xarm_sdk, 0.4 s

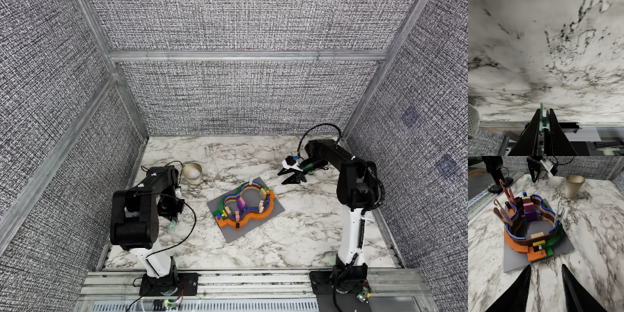R 386 -145 106, -16 83 -53, 98 19 1, 43. L 227 321 48, -26 1 -97, -3 -100 0, 13. Camera -127 75 880, 64 -1 -77, -1 -100 0
right.set_servo_cartesian([385.8, -145.3, 106.0, 179.1, -58.1, 101.6])
right.set_gripper_position(396)
left.set_servo_cartesian([227.4, 321.1, 48.4, -179.8, 15.1, -1.8])
left.set_gripper_position(117)

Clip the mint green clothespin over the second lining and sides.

right.set_servo_cartesian([385.5, -145.4, 106.1, 179.3, -58.0, 101.5])
right.set_gripper_position(406)
left.set_servo_cartesian([240.1, 306.2, 56.9, -183.4, 8.1, -3.5])
left.set_gripper_position(0)
